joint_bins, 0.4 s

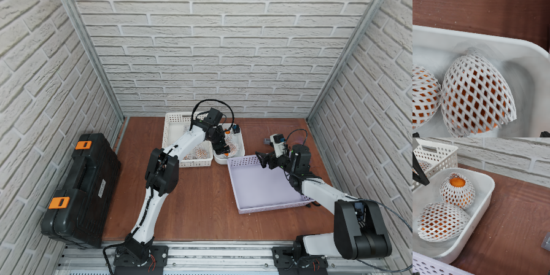R joints 4 80 36 20 -23 -9, 397 -214 159, 81 45 -37, 47 -88 -2, 89. L joints -30 134 123 -47 20 42, 467 -36 112, 24 -54 -81, -96 -24 -13, 88. Camera -130 58 897, 63 0 -78, 1 -100 0

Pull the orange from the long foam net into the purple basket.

134 154 146 137 98 123 241 151 123 119 132 142 149 243
